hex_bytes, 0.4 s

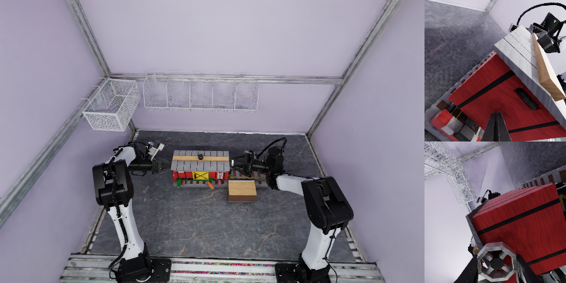R 106 694 457, -97 10 24, 0 92 -39, 38. L -190 729 461, 95 26 16, 29 -67 -68, 0. Camera 859, 1 77 64, 100 -1 0

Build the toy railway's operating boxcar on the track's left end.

80780280180581780932E7FF7F58047EE7F97F8FFF
